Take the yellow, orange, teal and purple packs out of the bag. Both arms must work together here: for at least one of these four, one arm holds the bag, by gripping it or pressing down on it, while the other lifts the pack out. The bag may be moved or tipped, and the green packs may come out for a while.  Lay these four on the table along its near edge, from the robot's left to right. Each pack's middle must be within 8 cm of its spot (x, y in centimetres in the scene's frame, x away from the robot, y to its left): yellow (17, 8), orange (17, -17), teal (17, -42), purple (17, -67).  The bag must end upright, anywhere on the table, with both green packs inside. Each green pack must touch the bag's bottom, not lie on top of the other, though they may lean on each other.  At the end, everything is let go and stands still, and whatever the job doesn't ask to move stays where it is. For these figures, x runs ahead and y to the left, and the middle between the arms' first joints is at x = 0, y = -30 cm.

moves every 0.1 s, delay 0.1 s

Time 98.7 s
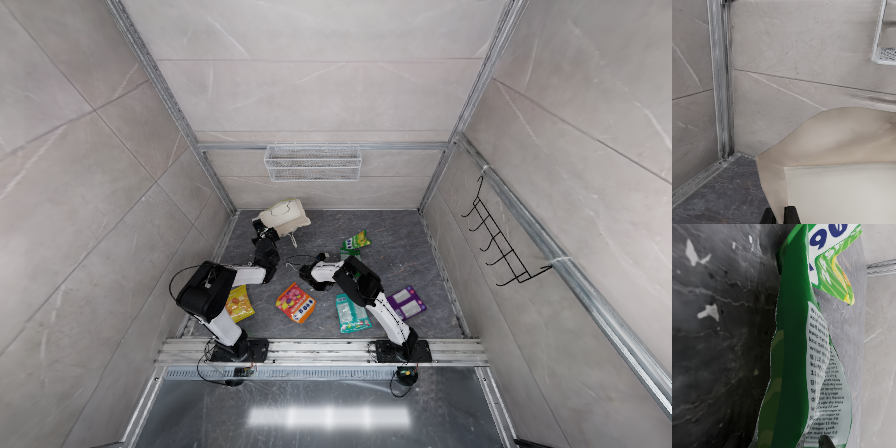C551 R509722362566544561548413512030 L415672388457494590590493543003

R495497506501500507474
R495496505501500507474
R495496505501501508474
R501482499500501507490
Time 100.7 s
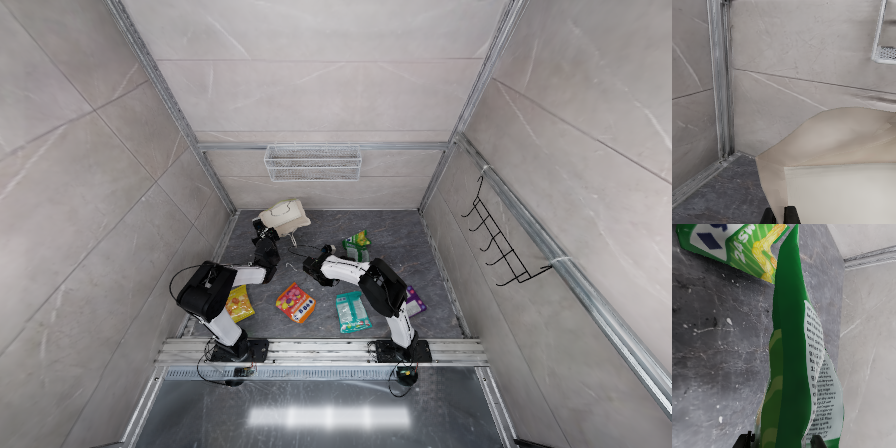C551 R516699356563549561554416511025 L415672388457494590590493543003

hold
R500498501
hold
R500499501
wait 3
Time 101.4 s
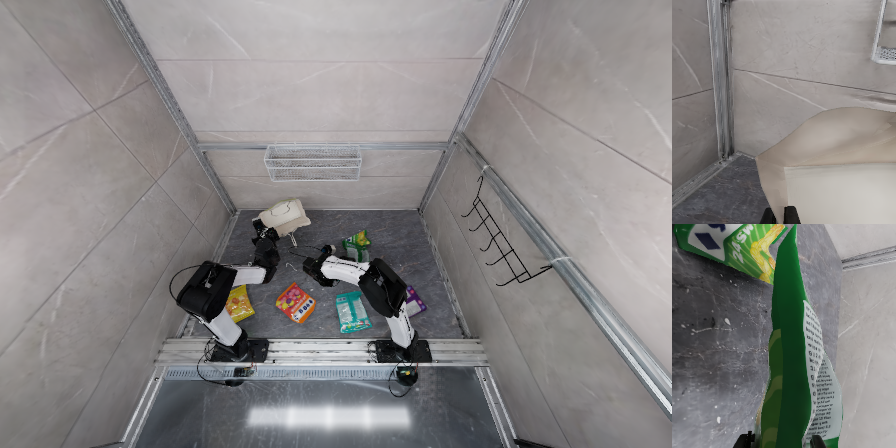C551 R516699356563548562553416511025 L415672388457494590590493543003

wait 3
R496488500503501507490 L515500497502502498497
R493476500507501514490 L530501495503505496497
R493476500507501514490 L528500495503505496497
R490468500509502519490 L536498494504507494497
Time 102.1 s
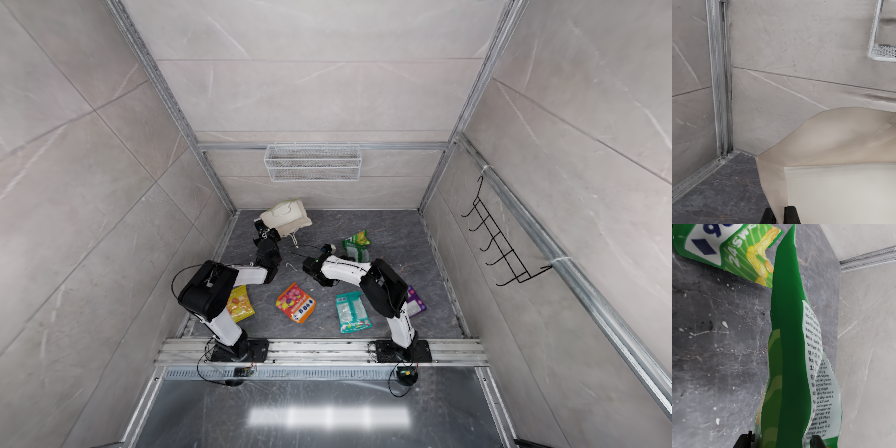C551 R516696356561548563556418508025 L418673387458494591591492541003

R489467501509502522490 L537496493505507492497
R489476501506502518490 L528497494504505492498
R487472501507502522490 L518498496503503494498
R484470501507502526490 L506498498502501496498
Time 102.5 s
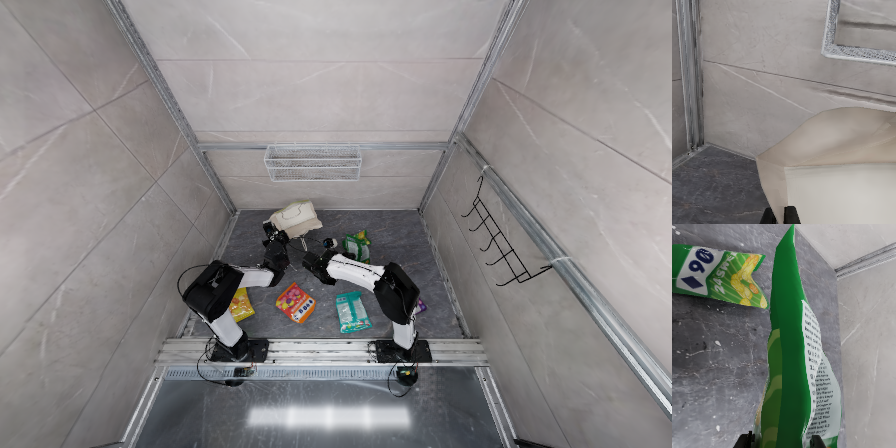C551 R515687356556549567566425500025 L429673386465494594593487534003

R482467501507501530490 L501499499
R480463501508500533490 L502499499
R479464502507499534490 L502499499
R477467503506498535490 L502499499
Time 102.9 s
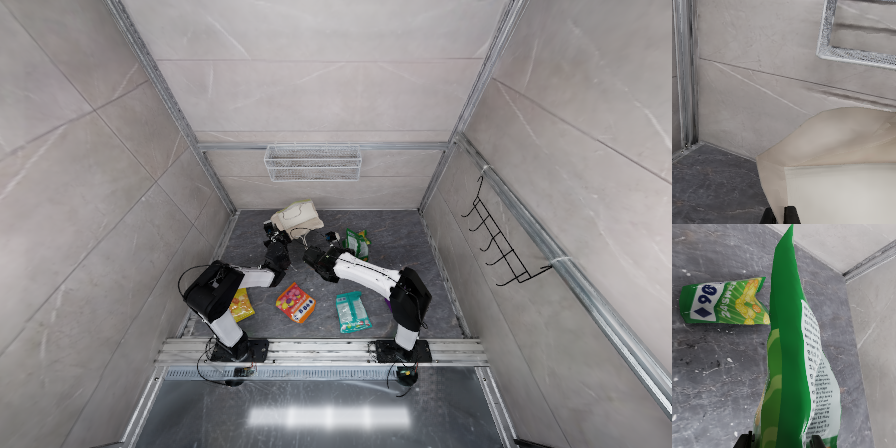C551 R513678355547553571580440493025 L430673385465494594593484534003

R476470504505498535490 L502499499
R475470505505497536490
R475470505504496537490
R475469506503496538490
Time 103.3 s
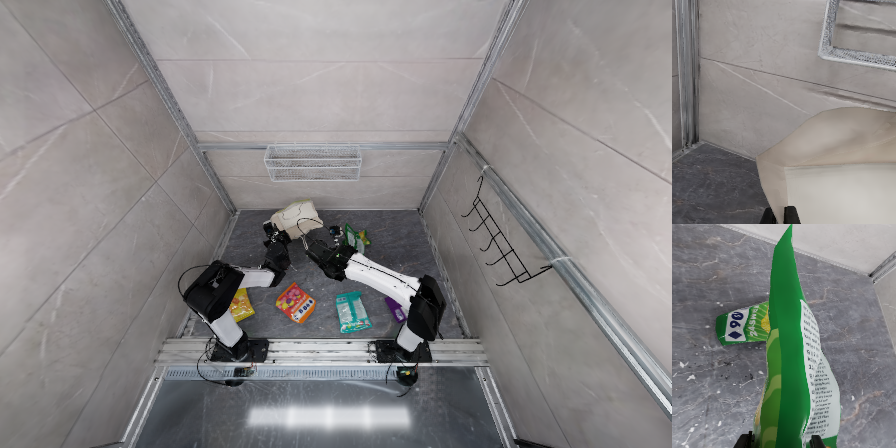C551 R510670355532559574592462491024 L429673385465494593593484534003

R476470506502495538490
R475472507501494537490
R473473507500493537490
R473474506500492538490
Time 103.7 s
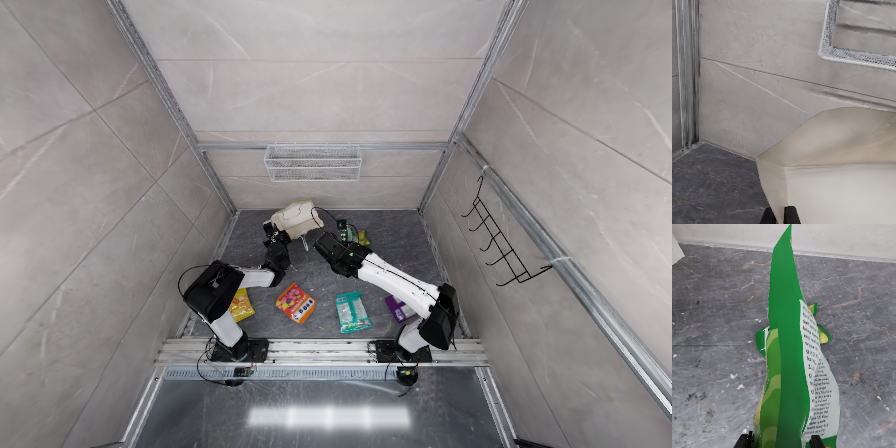C551 R508664355514563576599488491024 L429673385465494593593484534003

R472474506499491538490
R471473505499490538490
R470471506498490538490
R469470505498489538490
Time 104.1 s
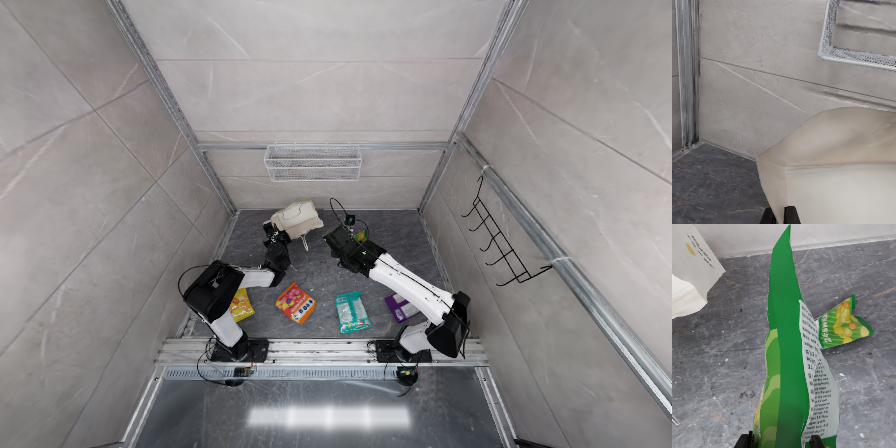C551 R506660356495566575599515493024 L429673385465494593593484534003

R469469505498489538490
R468467504498488539490
R467466504497487539490
R467464504497487539490
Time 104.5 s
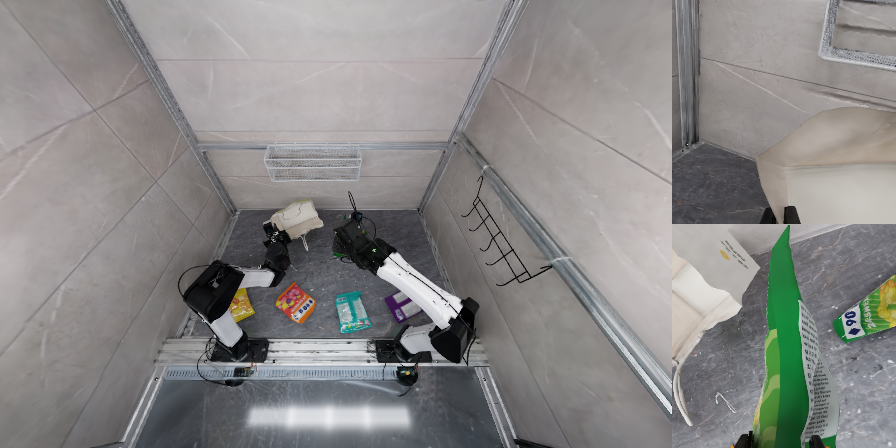C551 R503658356476567570592539493024 L429673385465494593593484534003

R467462503497486538490
R467461501497486538490
R468459501497486538490
R468458501497486538490
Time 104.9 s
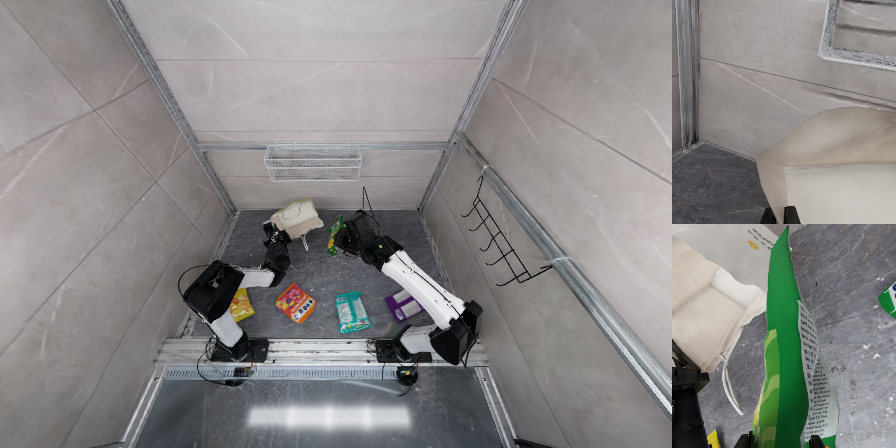C551 R500656357457565563578561490024 L429673385465494593593483534003

R469456501496486538490
R469456500496486537490
R469457500495486536490
R469459500494486535490
